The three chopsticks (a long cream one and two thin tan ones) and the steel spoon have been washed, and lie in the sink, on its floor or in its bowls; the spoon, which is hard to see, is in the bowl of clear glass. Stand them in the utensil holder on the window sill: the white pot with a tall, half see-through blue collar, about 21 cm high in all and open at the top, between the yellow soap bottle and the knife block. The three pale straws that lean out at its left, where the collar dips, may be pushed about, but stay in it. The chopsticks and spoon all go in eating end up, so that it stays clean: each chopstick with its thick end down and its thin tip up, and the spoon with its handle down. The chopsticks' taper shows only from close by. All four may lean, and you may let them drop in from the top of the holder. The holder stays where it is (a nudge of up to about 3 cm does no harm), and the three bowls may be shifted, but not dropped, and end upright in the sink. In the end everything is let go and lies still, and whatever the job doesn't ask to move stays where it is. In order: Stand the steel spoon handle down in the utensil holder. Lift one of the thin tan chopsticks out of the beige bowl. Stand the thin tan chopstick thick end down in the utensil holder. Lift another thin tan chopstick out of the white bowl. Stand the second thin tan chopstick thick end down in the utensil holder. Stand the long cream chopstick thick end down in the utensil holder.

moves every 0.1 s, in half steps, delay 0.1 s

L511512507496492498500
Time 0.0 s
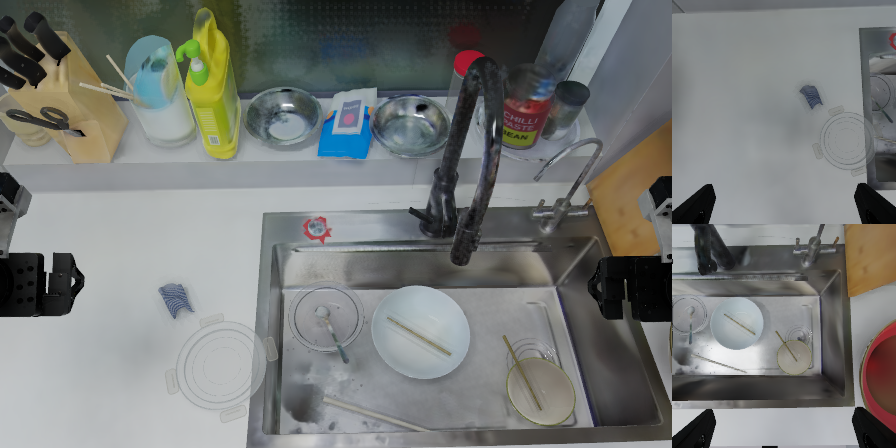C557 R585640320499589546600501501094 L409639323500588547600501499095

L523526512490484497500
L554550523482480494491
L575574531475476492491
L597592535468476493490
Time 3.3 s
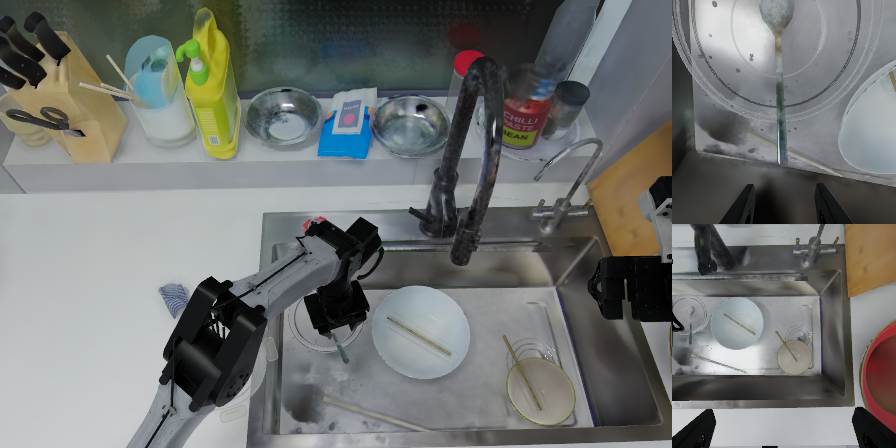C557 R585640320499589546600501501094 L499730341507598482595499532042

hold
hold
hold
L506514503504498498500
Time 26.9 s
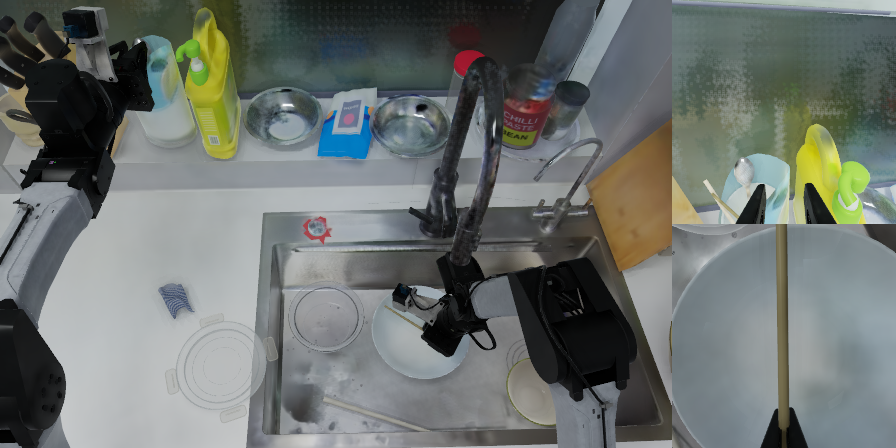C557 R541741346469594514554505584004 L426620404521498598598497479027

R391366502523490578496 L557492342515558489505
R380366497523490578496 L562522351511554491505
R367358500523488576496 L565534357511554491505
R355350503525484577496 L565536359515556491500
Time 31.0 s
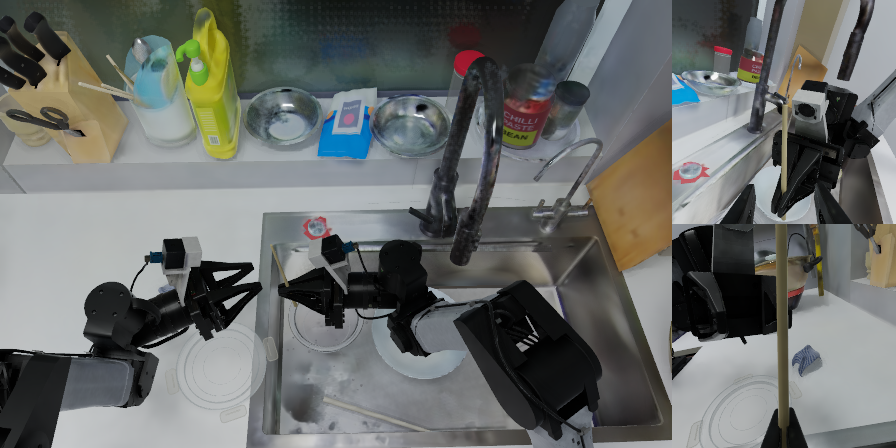C557 R475683340400503502502519598004 L470668340591496541539475411041

L551512533498498502500
L532522523
L523522516498500504500
L511520509500500504479
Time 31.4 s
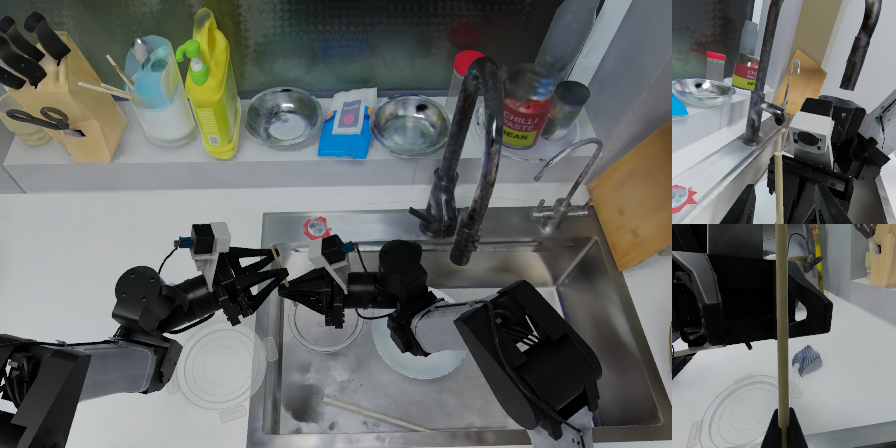C557 R475683340400503502502519598004 L478666344591495541538475411041

L505518509500500504479
L503520506500500504488
L502520504
L502518504
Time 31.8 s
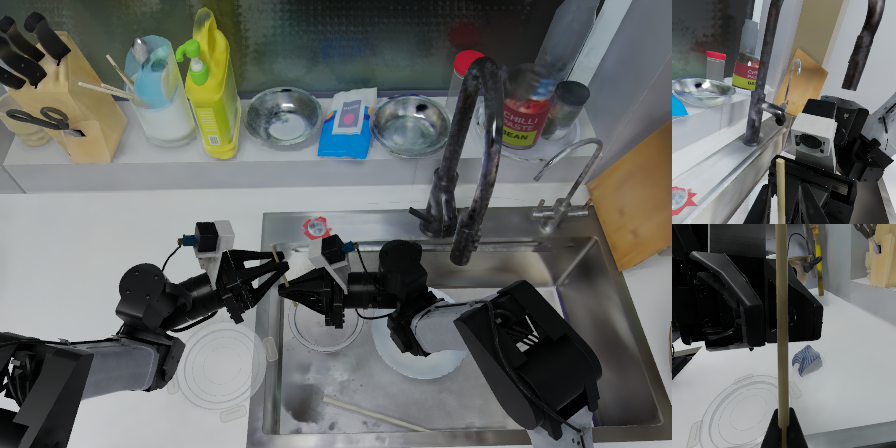C557 R475683340400503502502519598004 L479666345591495541538476411020

L502518504
L502514502500500502479
L502508502500500500479
L502502500500500500494
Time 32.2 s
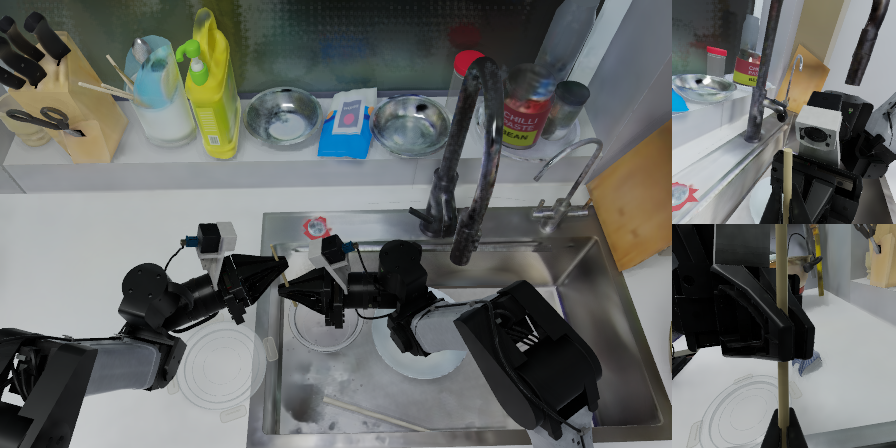C557 R475683340400503502503519598004 L479668345591496541539476411003

hold
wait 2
R500500498500500502522
R500500498500500502522
R500500498500500500517
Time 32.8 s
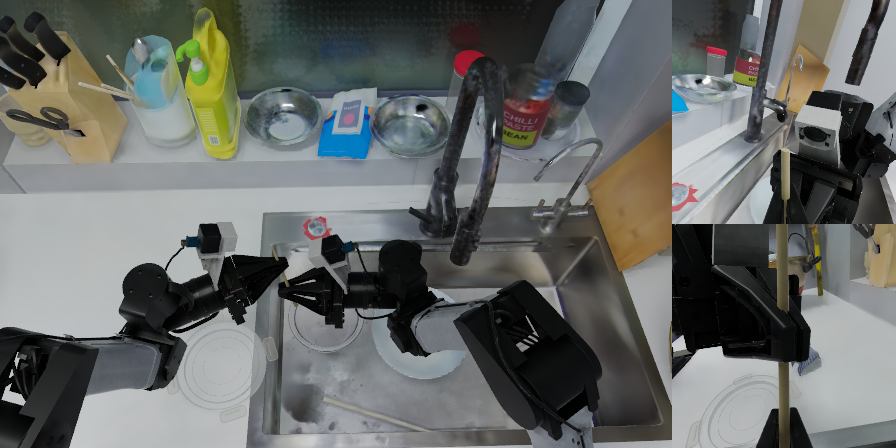C557 R475683340400503502503519598016 L479668345591496541539476411003

hold
R500504498
R502504500 L498496500
R524502506498510500500 L481500490500502500497
R545500514500520500500 L463502483498504502497
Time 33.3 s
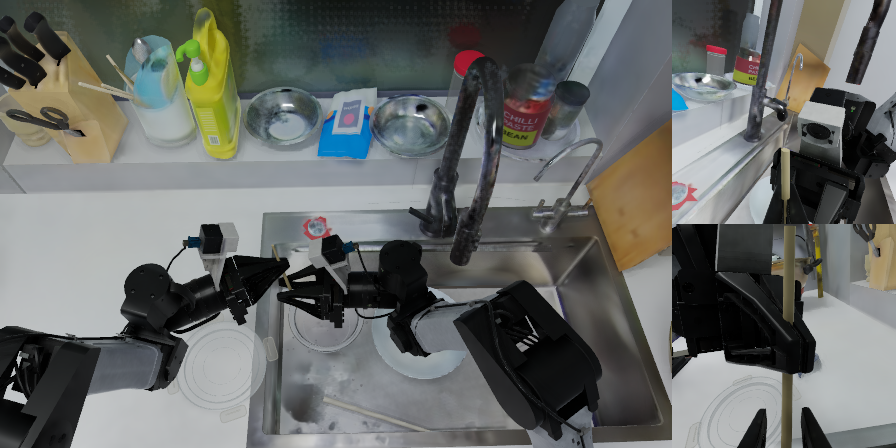C557 R475683340400503502503519598025 L480668345591497541539475411003

R561504516494546497500 L433498490495494506497
R567498518492568495500 L404490499495484508497
R572506505487582485500 L389466526497470512497
R577516497482586476500 L385454546499462514497
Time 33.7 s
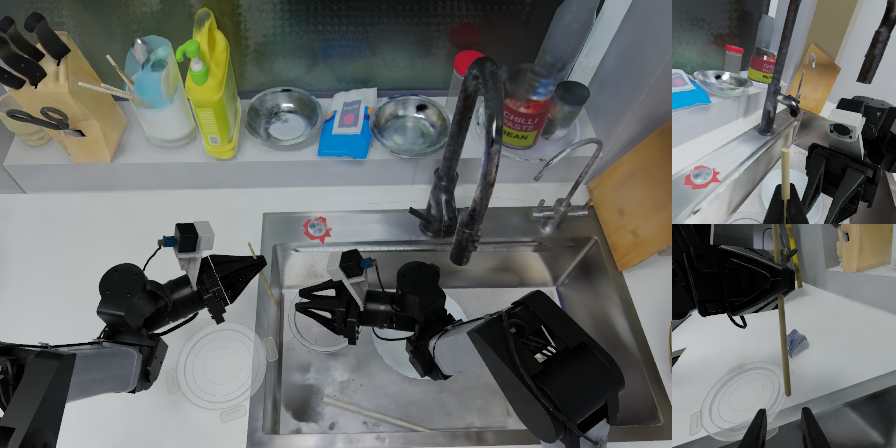C557 R483687338403509521522525594025 L469667347588499548546475415003

R591516476479578466500 L394446563498460518497
R609518468474570457500 L399436575502460518497
R617504469472554457500 L402430581502462518497
R616496466470538459500 L404430582502462518497
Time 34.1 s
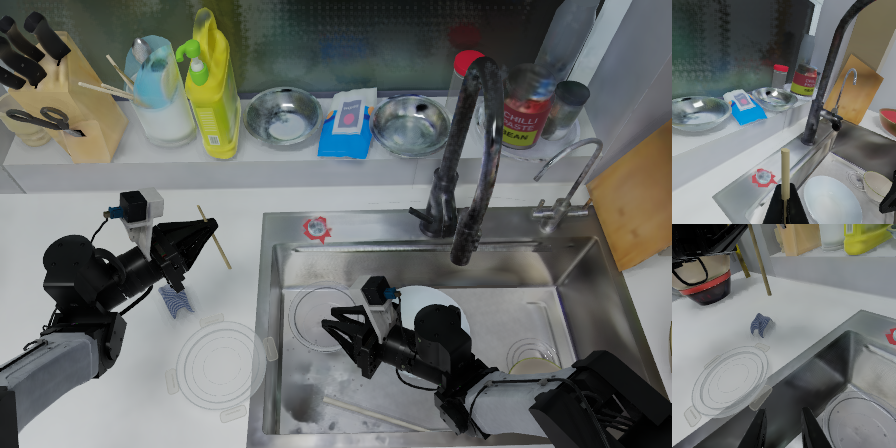C557 R498684329419527552558526577025 L450654359575503566566485426003

R610500464467526463500 L406428584501464516497
R610512458461520462500 L408424586501464516497
R616518458459520462500 L409426590501462512497
R614512456459518462500 L409438596497460510497
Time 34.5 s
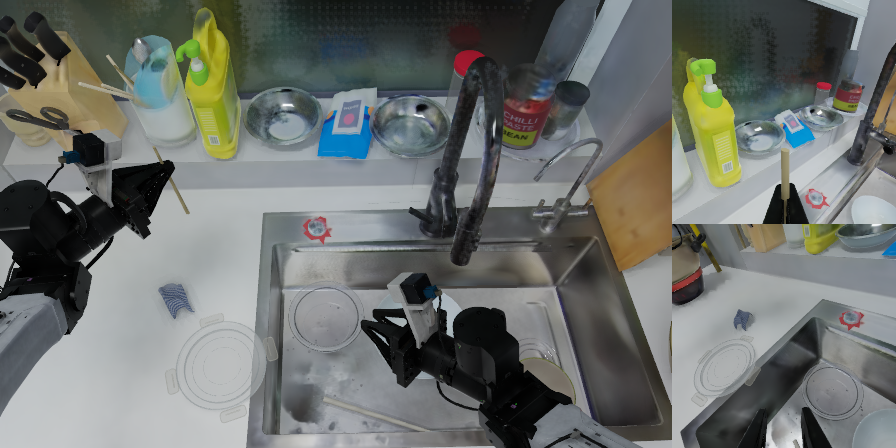C557 R511676324428538558568526568025 L438639372563503578578494437003

R620490463463522465500 L409452600495458506497
R624480465463526465500 L408450602495458506497
R636474466461530460500 L412448604499456510497
R642472465458534458500 L416444607503456514497
